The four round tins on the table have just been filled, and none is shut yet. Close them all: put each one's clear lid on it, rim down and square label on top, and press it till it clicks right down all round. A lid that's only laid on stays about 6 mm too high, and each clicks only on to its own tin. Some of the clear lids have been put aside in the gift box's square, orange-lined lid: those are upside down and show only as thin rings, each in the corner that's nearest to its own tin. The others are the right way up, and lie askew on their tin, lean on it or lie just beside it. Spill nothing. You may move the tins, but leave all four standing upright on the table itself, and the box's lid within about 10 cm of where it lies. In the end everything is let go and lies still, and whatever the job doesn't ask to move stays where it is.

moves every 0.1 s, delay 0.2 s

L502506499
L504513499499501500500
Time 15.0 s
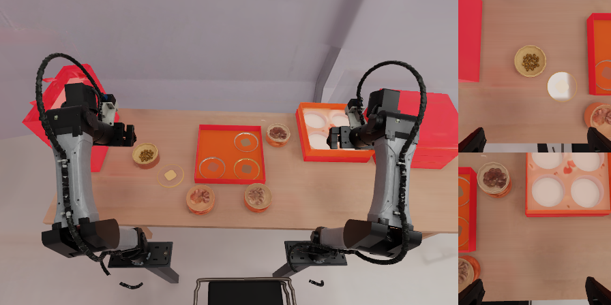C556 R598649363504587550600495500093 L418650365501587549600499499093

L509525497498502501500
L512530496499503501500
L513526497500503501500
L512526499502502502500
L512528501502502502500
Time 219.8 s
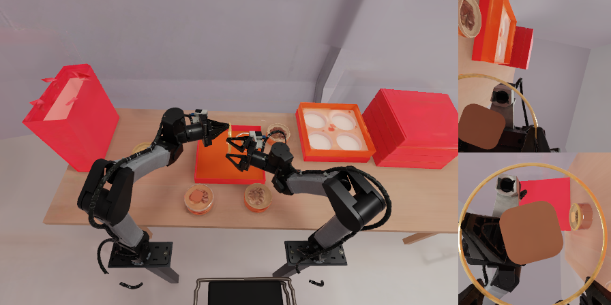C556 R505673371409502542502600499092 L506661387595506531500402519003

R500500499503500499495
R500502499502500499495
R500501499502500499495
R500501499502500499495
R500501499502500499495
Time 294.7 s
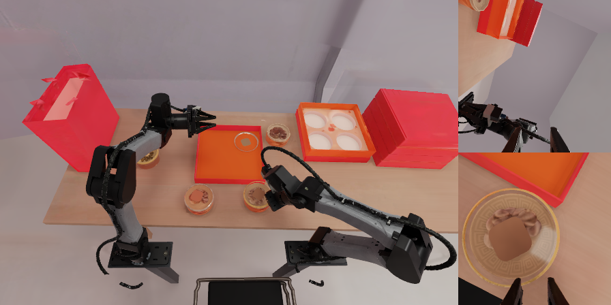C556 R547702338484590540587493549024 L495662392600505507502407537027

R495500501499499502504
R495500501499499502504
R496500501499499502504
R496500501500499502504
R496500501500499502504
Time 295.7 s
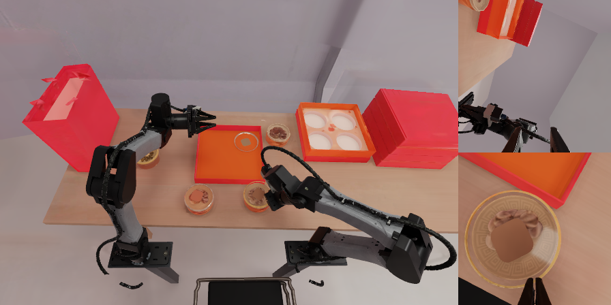C556 R546702339483590541587494549002 L495662392600505507502407537027

R497501500499499501504
R497501501
R497501501
R498500501
R498499501
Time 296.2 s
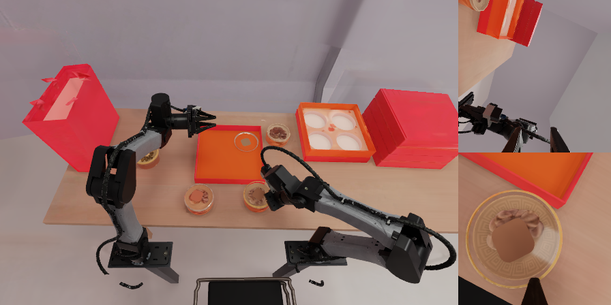C556 R546702338483590540587495549000 L495662392600505507502407537027

R498499501
hold
R498501503
R498503505
R498504506
R498505507
R497505507
R498506505
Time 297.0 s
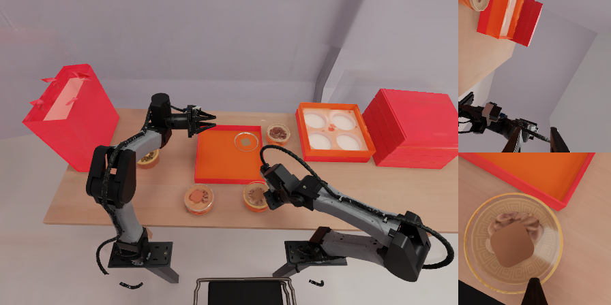C556 R546703340483590540587495549000 L495662392600505507502407537027

R498507505
R499507505
R500508504
R501510502
R502512500
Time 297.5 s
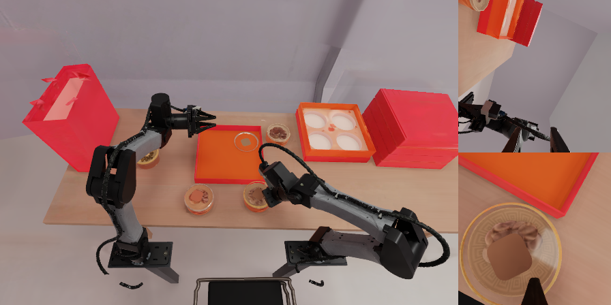C556 R545704343482590541587495549000 L495662392600505507502407537027

R503514498
R505517496
R505517494
R506517493
R505515493
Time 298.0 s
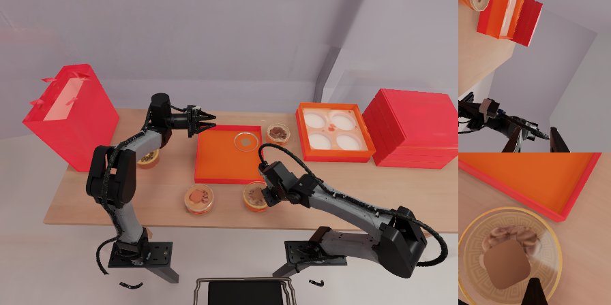C556 R545706344482589541587495549000 L495662392600505507502407537027

R506515492
R508517489
R509517488497500498500
R510520486496500497500
R511522485495500496500
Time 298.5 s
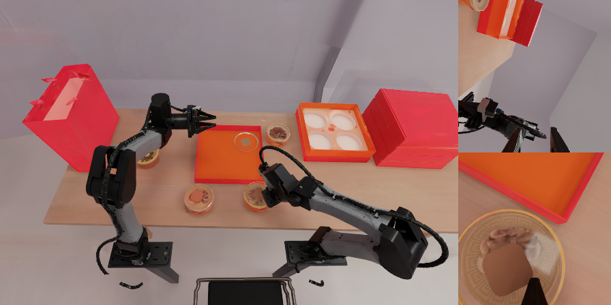C556 R544707344479587544587496549000 L495661392600505507502407537027

R512523484495500496500
R510519486496500497500
R510519486496500497500
R511520486495500496500
R511522484495500496500
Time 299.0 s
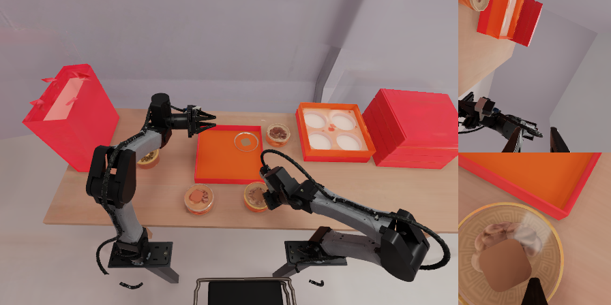C556 R545709343479587544587496549000 L495661392600505507502407537027

R512524483494500496500
R513525482494500495500
R514528481493500494500
R515530479492500494500
R515531478491500493500
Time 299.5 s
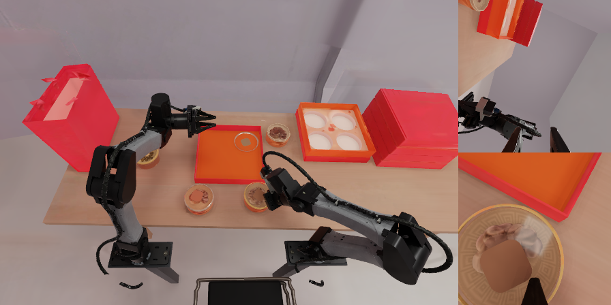C556 R545709343477586546587497549000 L495661392600505507502407537027

R516532477491500493500
R517534475490500492500
R519535475490500492500
R520536473489500491500
R500500500500500500500
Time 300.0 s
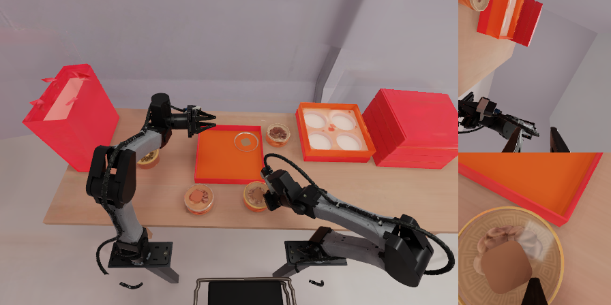C556 R545709344474583550587498549000 L495661392600505507502407537027

R500500500500500500500
R501502498
R502505496
R502504496
R505497491496500497500
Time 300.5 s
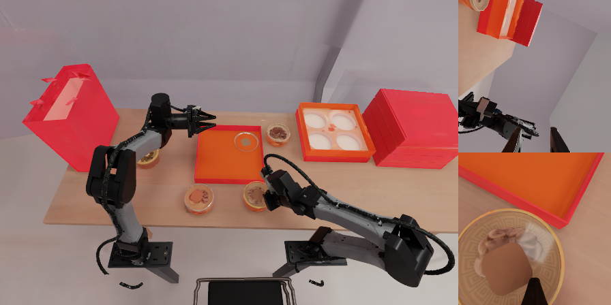C556 R544709344474582551587498549000 L495661392600505507502407537027

R508491485493500495500
R509489483492500494500
R508491483492500495500
R509498482492500495500
R509501482492500495500
R507500483493500495500
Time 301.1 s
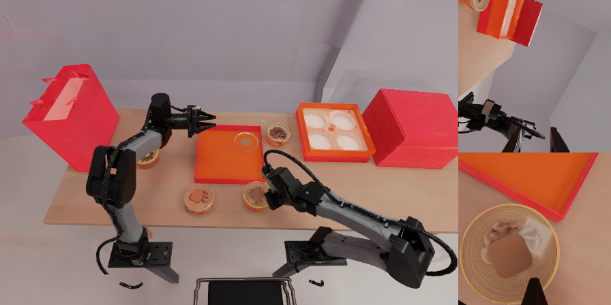C556 R546705341478586546587496549000 L495661392600505507502407537027

R506497485494500496500
R505497488495501497500
R504499491496501498500
R503501492497501499500
R502501494
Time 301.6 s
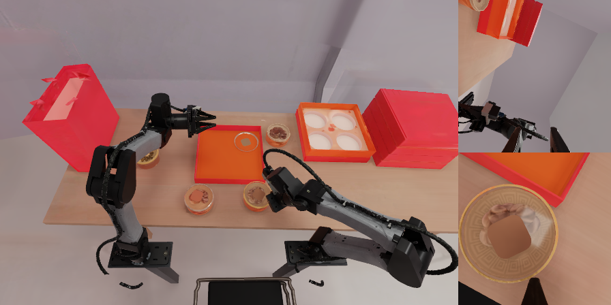C556 R548704338482589541587495550000 L495661392600505507502407537027

R501500495
R500500495
R500500496
R500500496
R500500496
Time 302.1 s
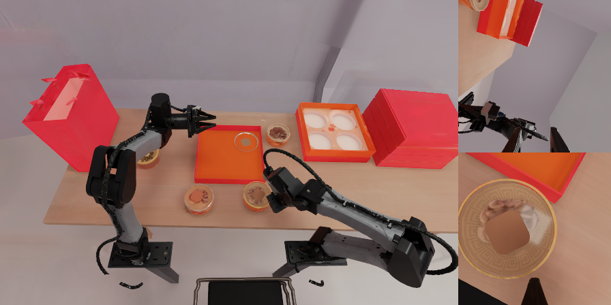C556 R549704338483590540587494550000 L495661392600505507502407537027

R500500496
R500500496
R500500496
R500500497
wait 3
R500488499 L507507501506502505500
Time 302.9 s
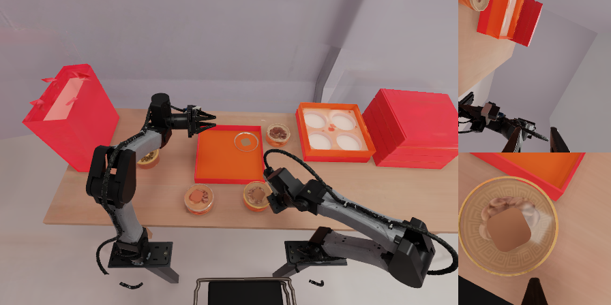C556 R549704337483590539587495549000 L495661392600505507502407537027

R500475500 L513514503512504510500
R499476500 L519521504516506515500
R501486499 L522532503517507518500
R504500496498500498500 L521542501515507520500
R504504497498500497500 L519546500515507521500
R502503499 L517545499516507522500
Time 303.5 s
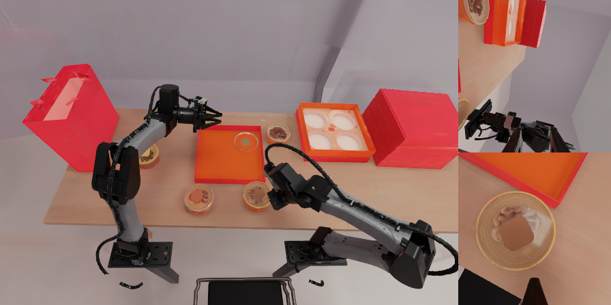C556 R548697337482590540587496549000 L502663396599517503516403515027

R501502500 L516542498517507522500
R501502500 L516539498518507522500
R501502500 L516538499518507522500
R501502500 L516538501518508522500
R501502501 L515538502518508522500
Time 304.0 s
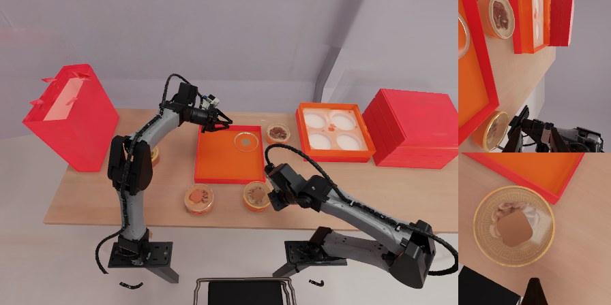C556 R548698337482590539587495550000 L510673398592539501539408491027

R501502501 L514538503518507522500
R501502501 L514538502518507522500
R501502501 L514536503518507522500
R501502501 L514535504519507522500
L513535505519507522500
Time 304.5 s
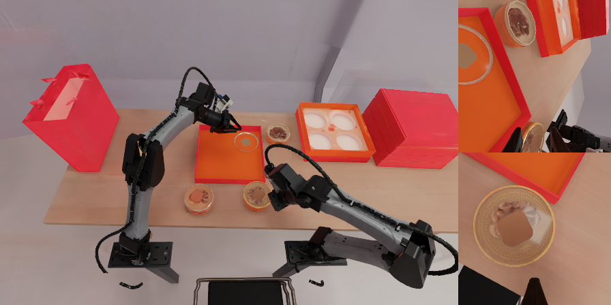C556 R548698337482590539587495550000 L517682400582557504555423469027

L513536505519507523500
L513535506519507523500
L512535506519507523500
L511535506519507523500
L510534507519507523500
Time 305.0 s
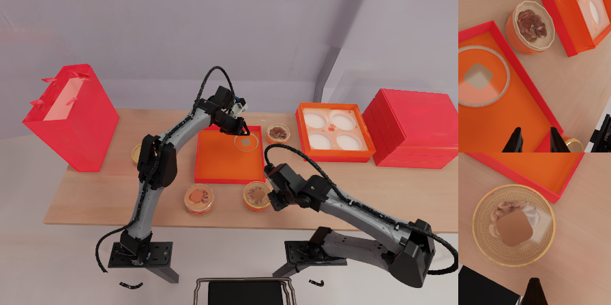C556 R548698337483591539587495550000 L526690402567573513567448447027

L511534508520507523500
L510533508520507523500
L509533507518507521500
L506532507516506519500
L502527507512504516500
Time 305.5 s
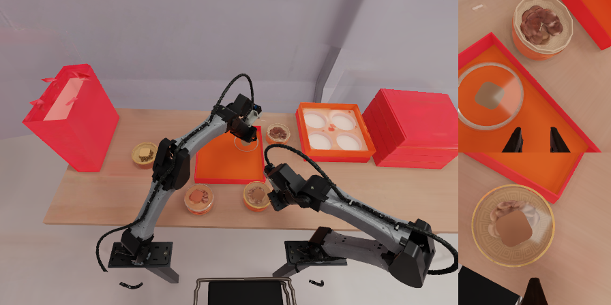C556 R548698337483591539587495549000 L534700405550583527569481430027

L498524507509502511500
L498519506506500507500
L497518504504500505500
L497519501502500505500
L498520500501501504500
